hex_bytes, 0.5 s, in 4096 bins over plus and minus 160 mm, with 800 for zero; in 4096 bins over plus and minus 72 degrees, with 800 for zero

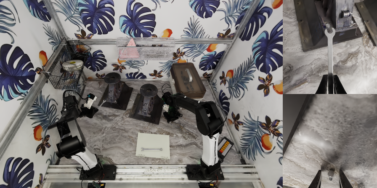R 214 876 455, 3 100 -9, 93 0 36, 29. L -308 798 499, 42 71 57, 87 -14 -47, 8. Camera 893, 1 78 63, 100 -1 0

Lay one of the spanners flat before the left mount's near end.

7FF8007FF8007FC800B43800800800800800800FFF
